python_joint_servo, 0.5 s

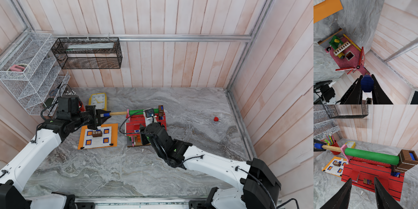R joints 56 77 51 -1 28 19, 294 -22 228, 84 37 -40, 37 -92 -9, 46. L joints -9 74 59 -24 32 -101, 346 154 239, 57 -63 -53, 71 5 71, 20. Camera -124 -62 877, 64 -1 -77, -1 -100 0
right.servo_j([0.976, 1.338, 0.891, -0.022, 0.483, 0.324])
right.gripper.move(0.046)
left.servo_j([-0.156, 1.297, 1.034, -0.420, 0.555, -1.771])
left.gripper.move(0.020)

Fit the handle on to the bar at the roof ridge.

left.servo_j([-0.220, 1.305, 1.032, -0.373, 0.510, -1.832])
left.gripper.move(0.017)
